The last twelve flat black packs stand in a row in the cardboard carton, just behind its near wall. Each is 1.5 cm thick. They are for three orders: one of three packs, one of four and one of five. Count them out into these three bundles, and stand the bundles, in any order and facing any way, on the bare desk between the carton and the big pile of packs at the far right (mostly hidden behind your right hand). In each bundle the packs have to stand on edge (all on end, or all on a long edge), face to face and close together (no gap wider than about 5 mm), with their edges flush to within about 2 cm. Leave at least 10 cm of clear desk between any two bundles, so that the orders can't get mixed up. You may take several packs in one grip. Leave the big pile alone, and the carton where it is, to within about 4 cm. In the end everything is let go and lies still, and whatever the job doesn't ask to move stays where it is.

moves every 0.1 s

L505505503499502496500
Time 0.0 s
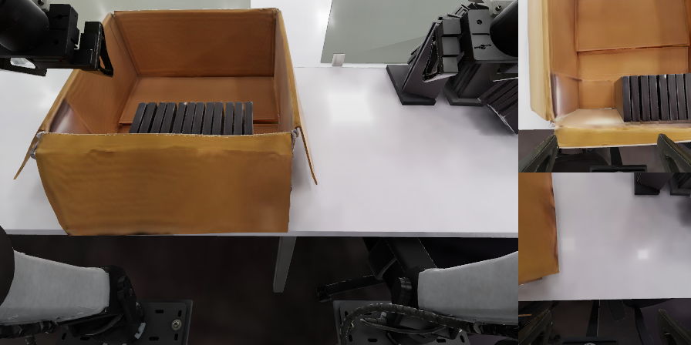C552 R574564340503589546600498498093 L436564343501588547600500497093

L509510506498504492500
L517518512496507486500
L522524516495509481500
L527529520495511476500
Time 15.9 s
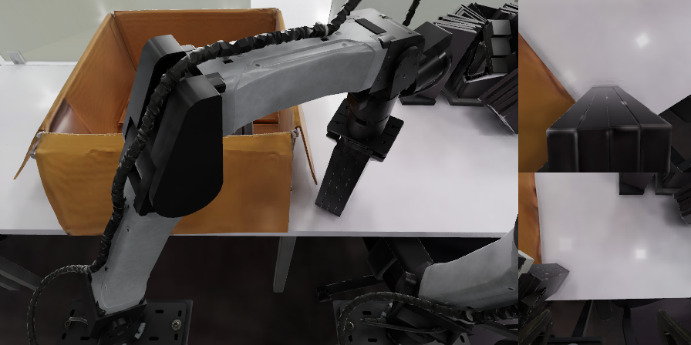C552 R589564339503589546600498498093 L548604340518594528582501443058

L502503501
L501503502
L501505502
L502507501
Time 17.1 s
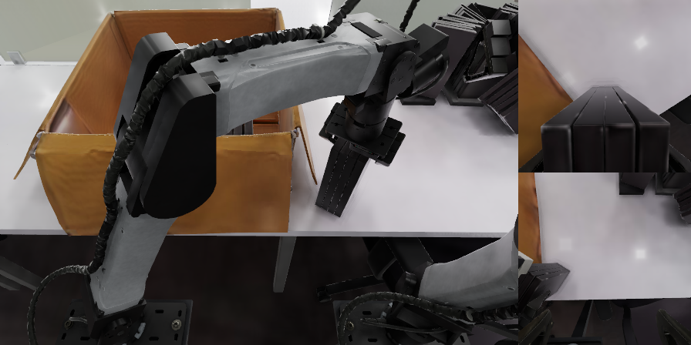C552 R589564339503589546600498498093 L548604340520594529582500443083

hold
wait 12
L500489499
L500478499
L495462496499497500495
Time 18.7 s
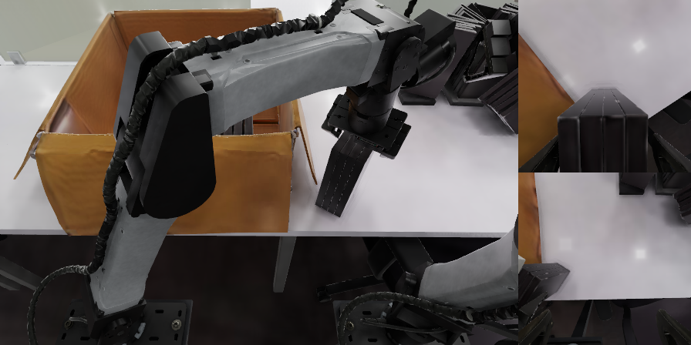C552 R589564339503589546600498498093 L549597340523592531582498443082

L487457492498495501495
L464467490495491503491
L444478490493487503494
R491504499499504500494 L427485496492485502495
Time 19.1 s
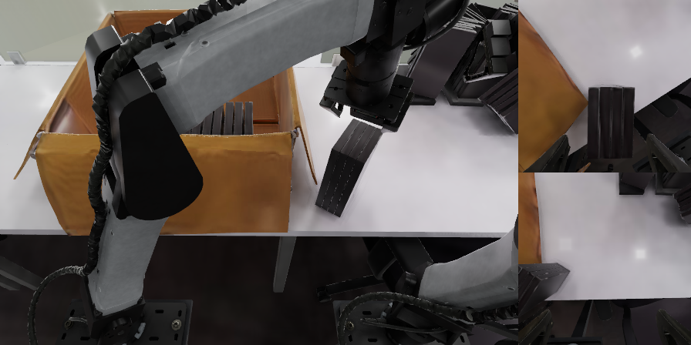C552 R589564339503589546600498497092 L541583338524592531585496447073

R481509498499507501494 L420481506494484498500
R465515496498514501500 L421484513495485495500
R455516493498519501500 L425493514495487494500
R449516492499526500500 L430508512494490492500
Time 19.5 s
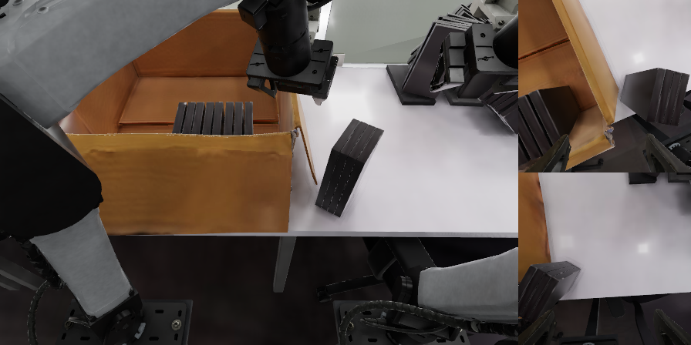C552 R576569339505590542600499492088 L513575343524591533593489464071

R449519491499533501500 L434518511495492490500
R450523492498537501500 L437522509496494487500
R453526492499540501500 L442521509497496484500
R461527493499539500500 L445513511498498481500
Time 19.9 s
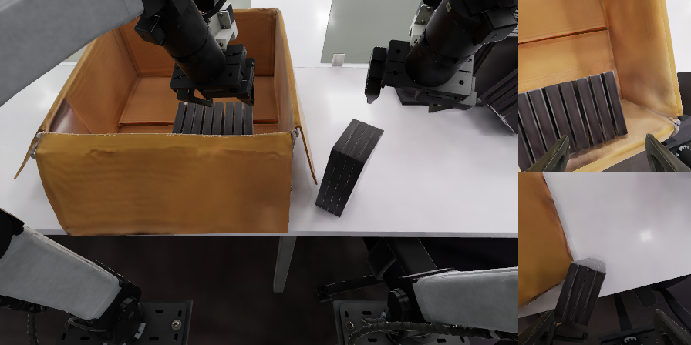C552 R554576337511592538596500471088 L488581347529590533595477479071

R468531493499537500500 L447508513499500480500
R482530494499531499500 L455508512499502481500
R491529494500524498500 L463511509499504483500
R500518496501517498500 L481519503499506486500
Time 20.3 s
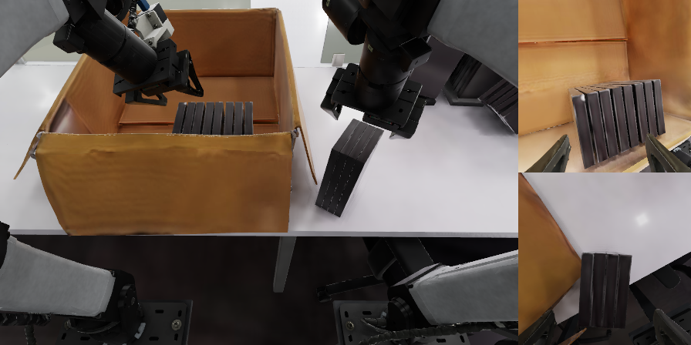C552 R545585336518593531586500450088 L470582351539585535592464487071

R504509498502510498500 L492524501499507489500
R505502499502506498500 L503520499499507493500
R506502498501504497500 L506511500500506495500
R506502497500502496500 L505505502501504496500
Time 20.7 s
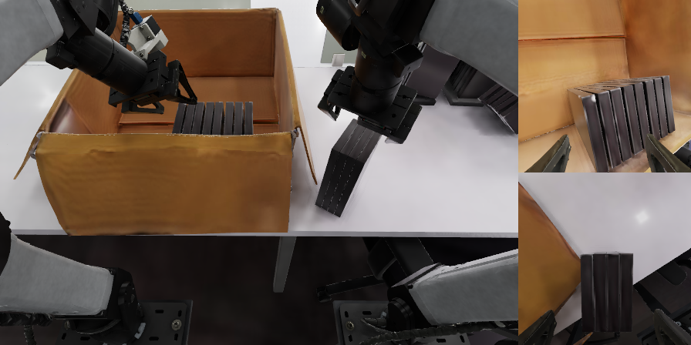C552 R545586336519593532582502443088 L467586351546582534589458483071

R506502497500502496500 L504506501499502496500
R505502497500501497500 L503507500498502497500
R503501497 L503508499498501497500
R502500497 L502508499498501498500
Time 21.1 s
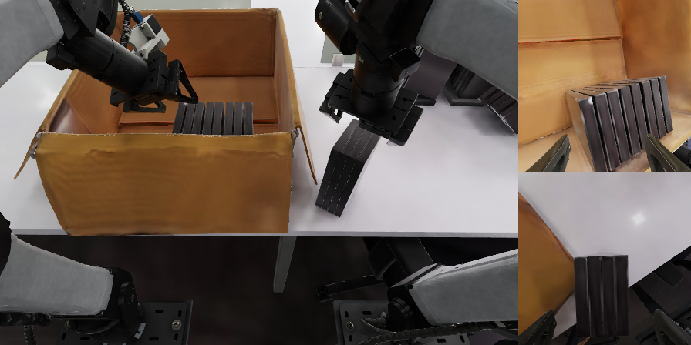C552 R546587336522592531581500442088 L467586351548581533588456481071

R501499498 L501507499
R501499498 L501503500
R501499498 L500502501
L500502500
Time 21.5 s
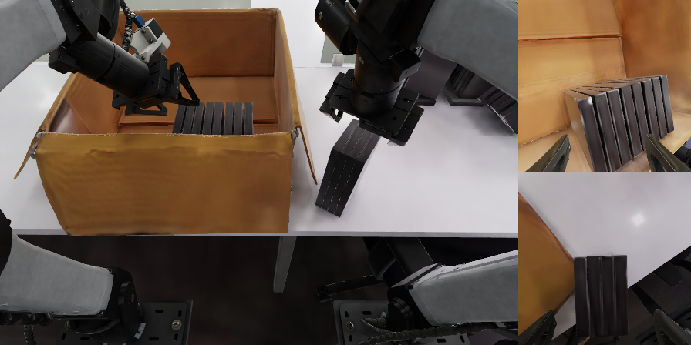C552 R546587336522592532581500442088 L468587351549581533587455481071

hold
hold
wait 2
R502505506499499500500 L498506500
R505509512499498500500 L496511501
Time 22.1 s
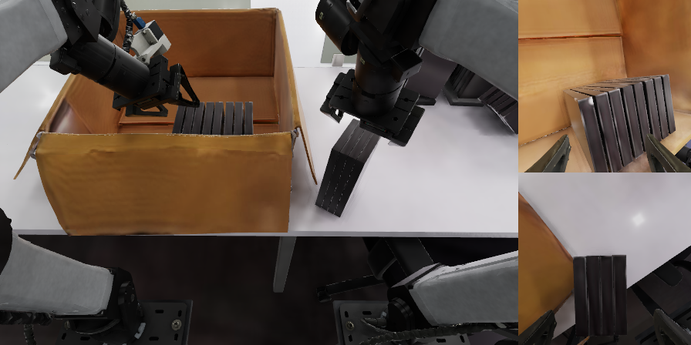C552 R546587336523592532581500442088 L468589351548581532587455482071

R504515511 L496515501
R502519510 L498515502
R497521507 L501510502
R496519507 L502505503
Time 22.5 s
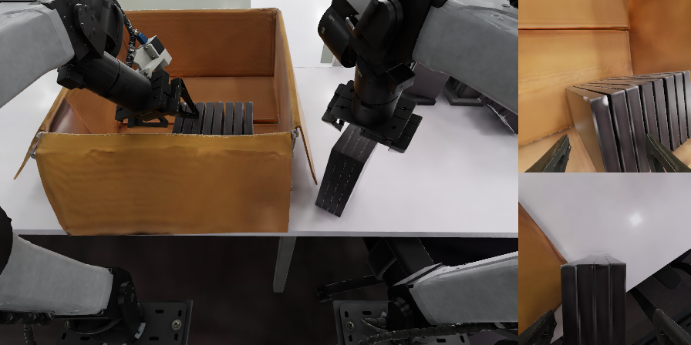C552 R548592337524592530582497443088 L467594351548582530588455483071

R496512507 L502500503
R496510507502499502500 L502498502
R497509507502499502500 L502498501
R497510505 L502497500
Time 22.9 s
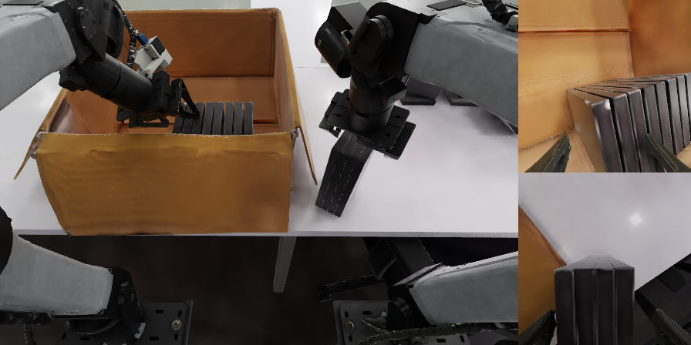C552 R548597337524592530582497443088 L467594351548582532588455482071

R497507505 L502497500
R497506505502499502500 L502497500
R497506505502499502500 L502497500
R498507504 L501497500
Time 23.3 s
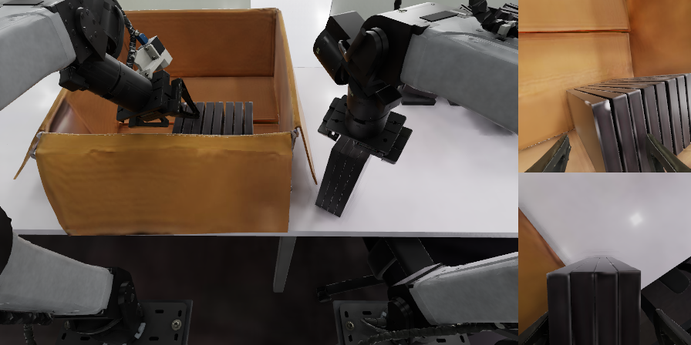C552 R548599337524592530582497443088 L467594352548582532588455482071

R498504504 L501497500
R498501504 L501497500
R498499505 L501498500
R498499504 L501498500
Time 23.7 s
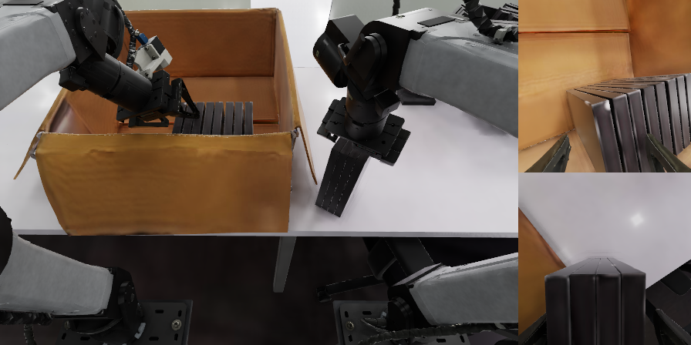C552 R547600338524592531582498443088 L467594352548582532588455482071

R498500503 L501498500
hold
hold
hold
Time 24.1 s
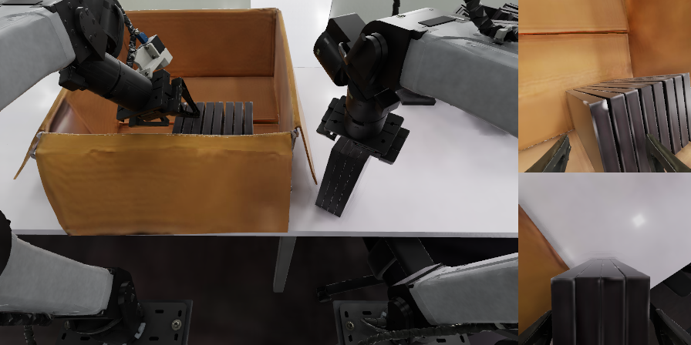C552 R547600338523592532583499443088 L467594352548581532588455482071

hold
hold
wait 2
L503502500
L507504500
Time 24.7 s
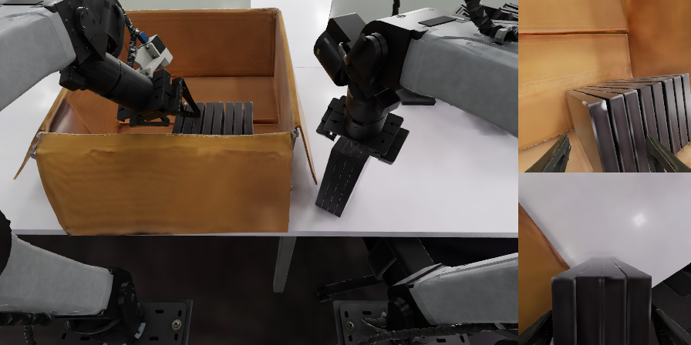C552 R547600338522592532583500444088 L468594352549581532587455481071

L506504500
L504506499
L501508500
L501510500
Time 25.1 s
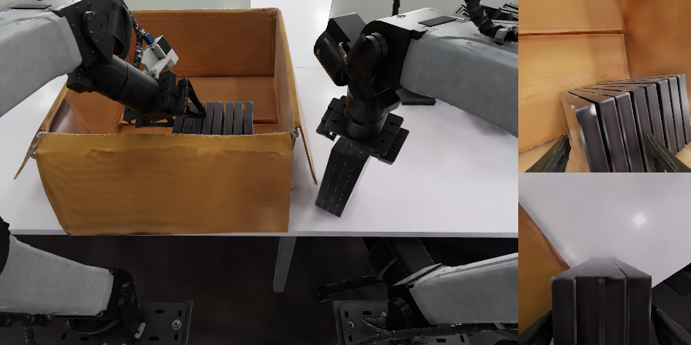C552 R547600338522592532583500444088 L470595352549581532587454481071

L501510501
L499509502
L498510502
L496511501
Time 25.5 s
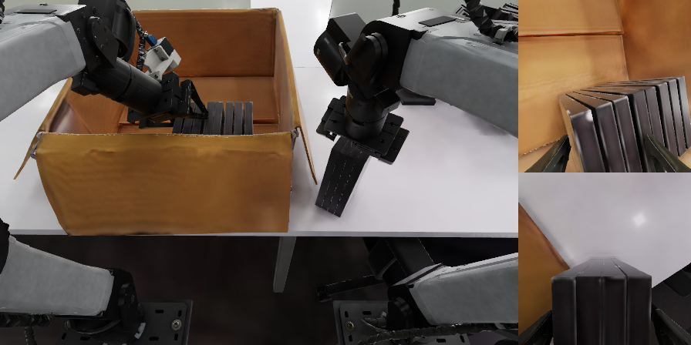C552 R547600338522592532583500444088 L471595352550580533586454480071

L495513501
L495513500498499502500
L495513499497499502500
L494513499497499503500
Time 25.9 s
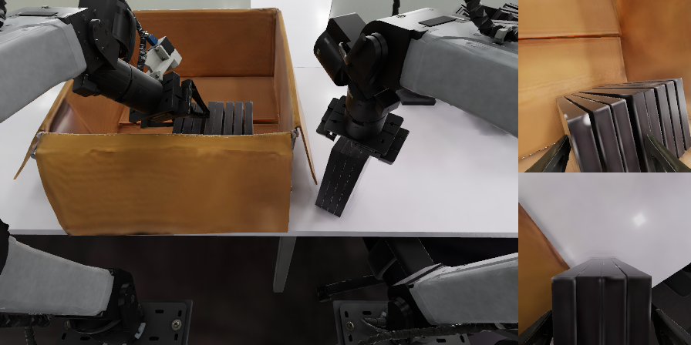C552 R547600338522592532583500444088 L471595353551579534586453479071

L494513498496498503500
L494513498496498503500
L493513498496498503500
L494512498497499503500
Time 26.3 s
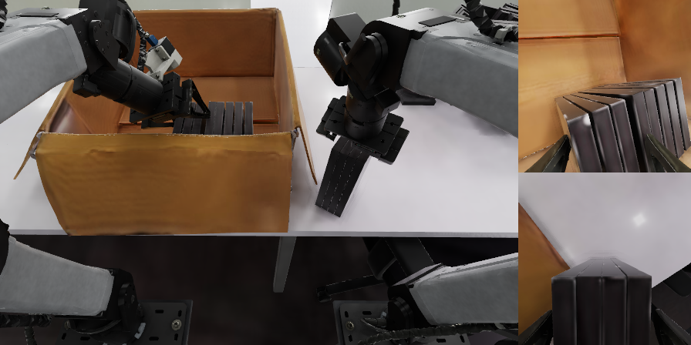C552 R547600338522592532583500444088 L472595353552578534585452479071

L495512498497499504500
L494512498496499504500
L494511498496498504500
L493511498496498504500
L494507498496499504500
L493502498496499504500
L493494497496499504500
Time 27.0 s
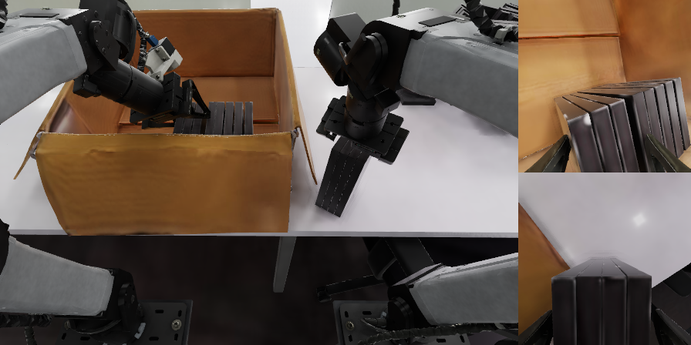C552 R547600338522592532583500444088 L472595353552579533585452479071

L492486498497499504500
L491480497498499503500
L491474498
L489475499
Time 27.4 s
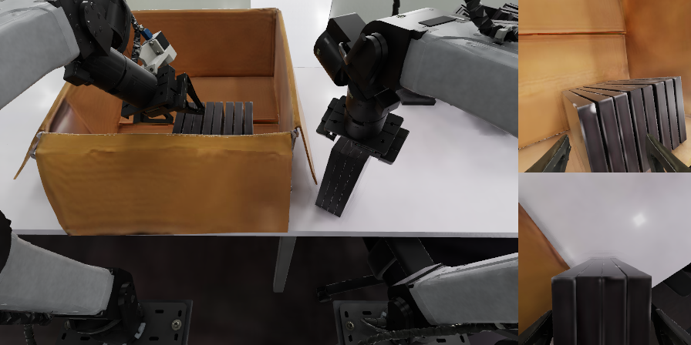C552 R547600338522592532583500444088 L469592352548582532588455483071

L489480498
L492487498
L497490498
L501490501501503499500
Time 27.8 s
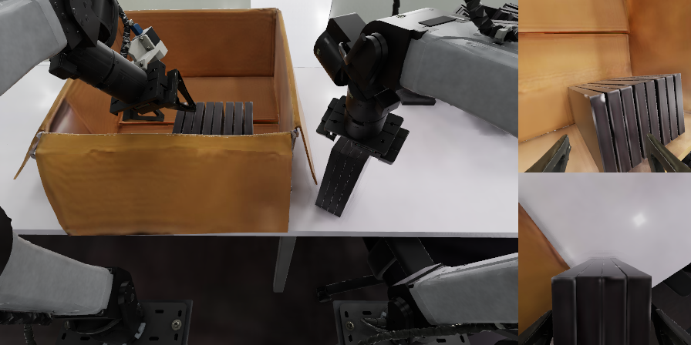C552 R547600338522592532583500444088 L466590351547583531588456484071

L502489502502503498500
L502488503503502498500
L502488503503502498500
L502489503503502498500
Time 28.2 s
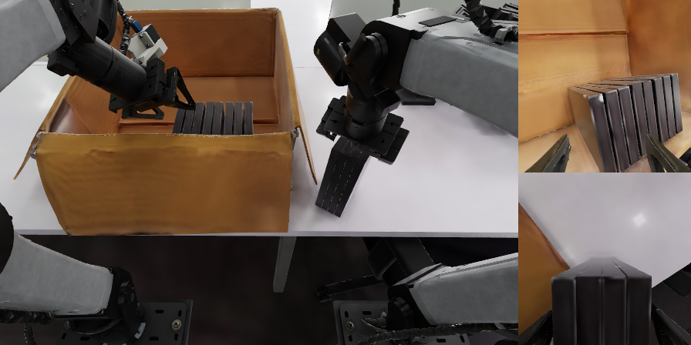C552 R547600338522592532583500444088 L466589351547583531588456483071

L502493502502501498500
L502498500
hold
hold
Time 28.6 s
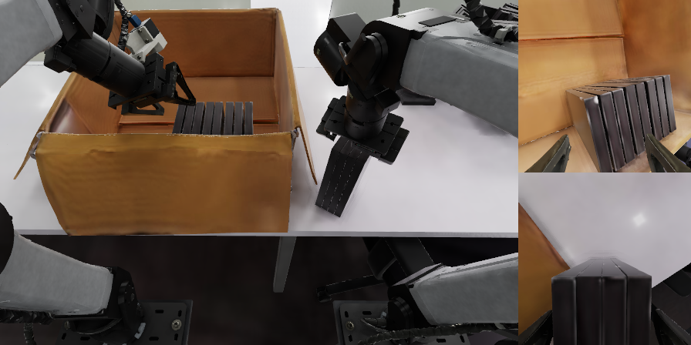C552 R547600338522592532583500444088 L466587352549581532587455482071

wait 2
L499506500
L499510500
L499513500
L499514500
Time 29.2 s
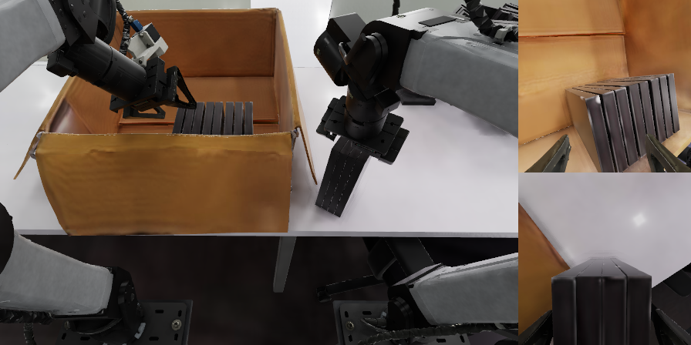C552 R547600338522592532583500444088 L466589351549581531587455482071

L499512501
L499511501
L499510501
L500507501
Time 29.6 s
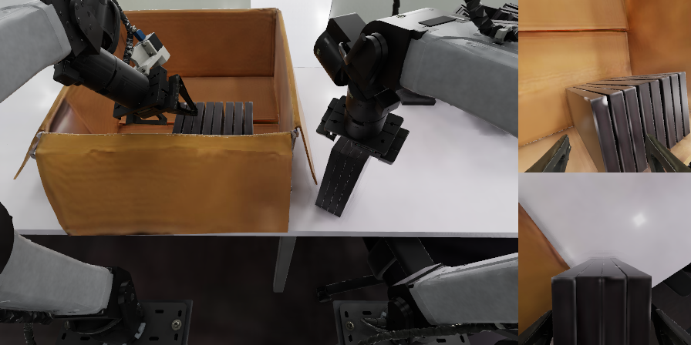C552 R547600338522592532583500444088 L466593351549582531587454483071

L501505502
L501503501
L501503500
hold
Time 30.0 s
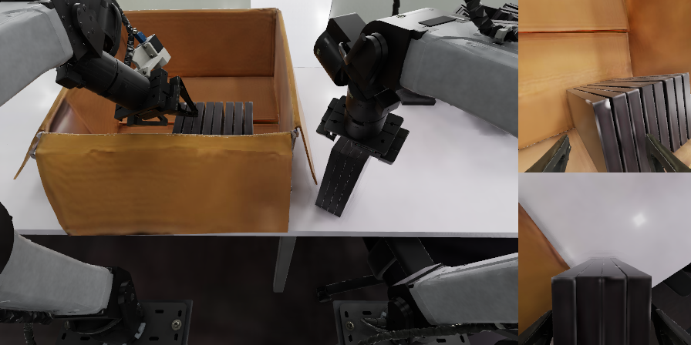C552 R547600338522592532583500444088 L466594352549582531587455482071

hold
hold
hold
hold
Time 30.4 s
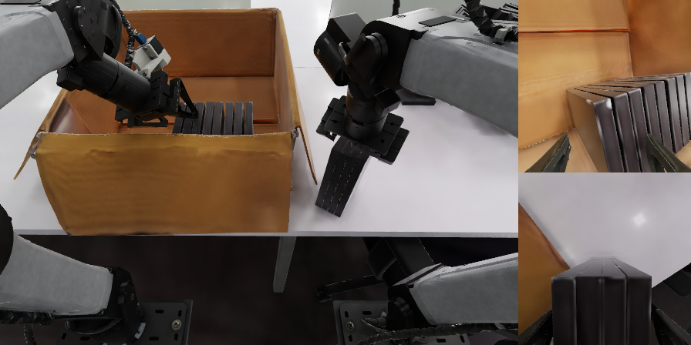C552 R547600338522592532583500444088 L466594351549581532587455482071

hold
hold
hold
hold
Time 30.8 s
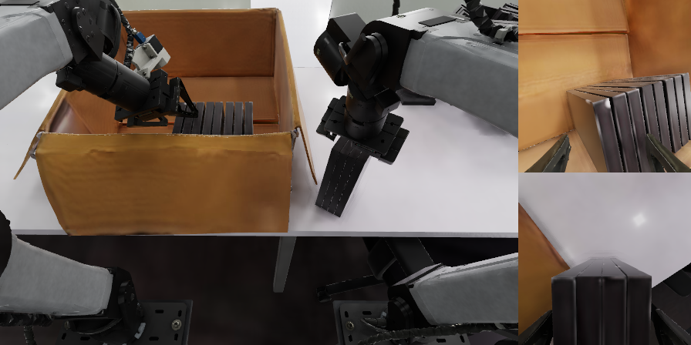C552 R547600338522592532583500444088 L466594351549581533587455482071

hold
L503502500
L507504500
L506504500
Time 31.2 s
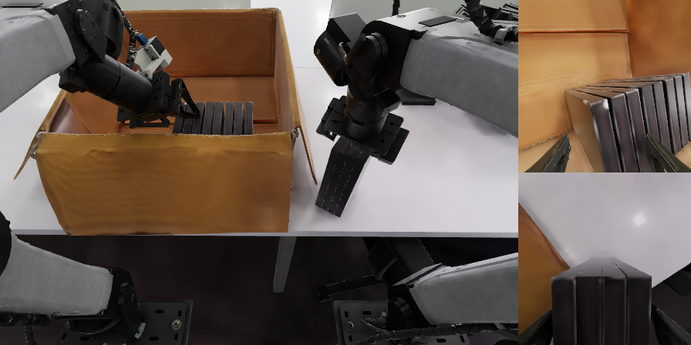C552 R547600338522592532583500444088 L468595351549581532587454482071

L505504501
L502504502
L503505502
L503507502
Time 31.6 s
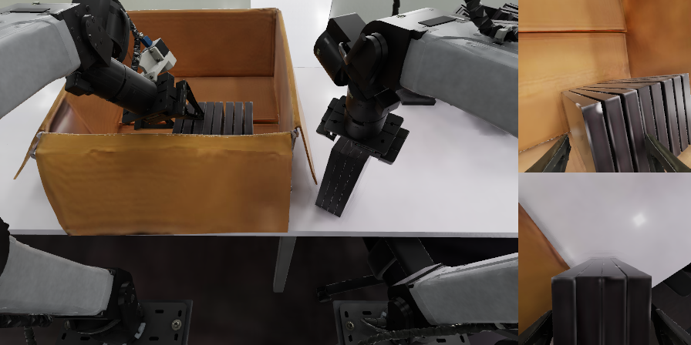C552 R547600338522592532583500444088 L469595351550580533587454482071

L501508502
L499510502
L497511502
L496513502498499503500
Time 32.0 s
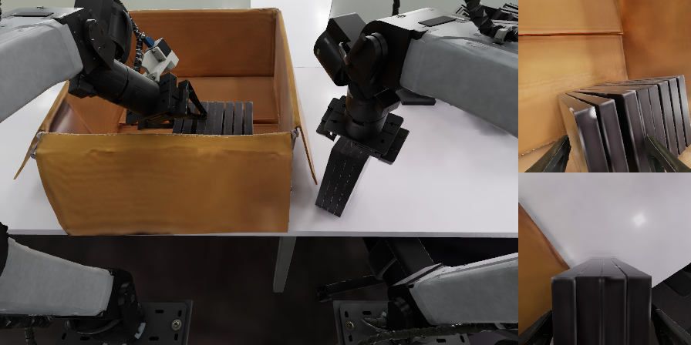C552 R547600338522592532583500444088 L470595352551579534586452480071

L496512501498499503500
L495512501497499503500
L494512500497499504500
L494512500497499504500
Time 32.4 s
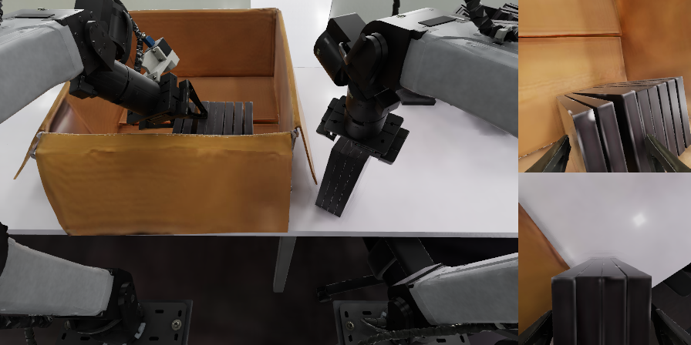C552 R547600338522592532583500444088 L471595352552578534585452480071

L494512500497499504500
L494512500497499504500
L495512500497499504500
L495512500497499504500
L495508500497499504500
L494504500497499504500
L494499500497499504500
L494494499497499504500
L492488499497499504500
L491483499498500503500
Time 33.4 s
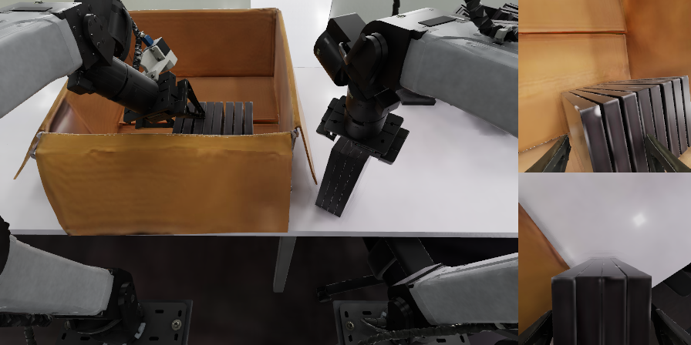C552 R547600338522592532583500444088 L469595352549581532587455483071

L492482499
L491481499
L494488498
L497492499
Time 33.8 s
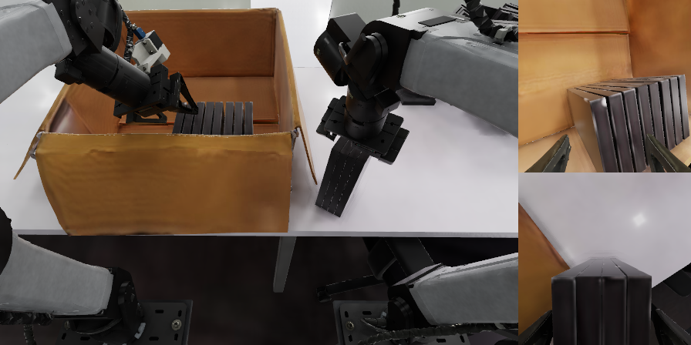C552 R547600338522592532583500444088 L466592351547582532588456484071

L500496500
L501499501
L501502501
L501504501
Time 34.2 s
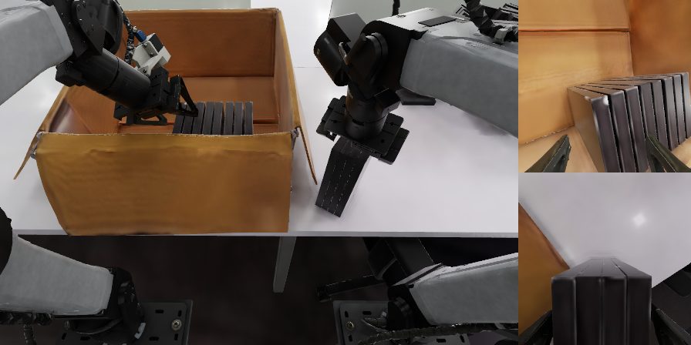C552 R547600338522592532583500444088 L466593351547583531588456484071

L502502502502501498500
L503500503503501498500
L503497504503501498500
L502495503503501498500
